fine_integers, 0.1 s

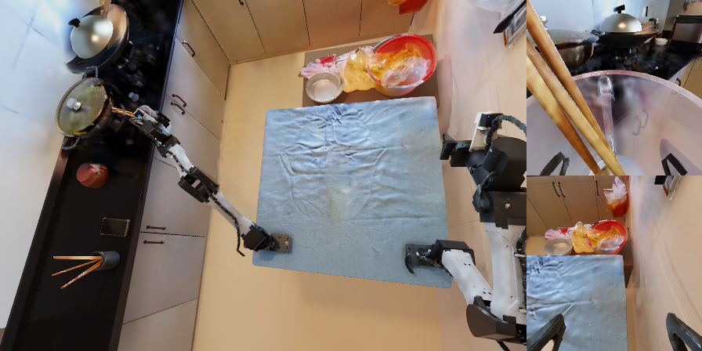R 318 -311 307, 86 0 -51, 0 -100 0, 92. L 509 862 209, 68 72 -15, 73 -69 0, 81. Camera 2 4 1060, 25 30 -92, 8 -95 -29
31843,-31116,30695,27313,39,15485,9231,50912,86214,20926,-18849,-8133,-16281,8070

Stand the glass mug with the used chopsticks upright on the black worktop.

31848,-31105,30685,27311,35,15489,9298,41254,93329,22892,-17690,-9437,-15165,3926
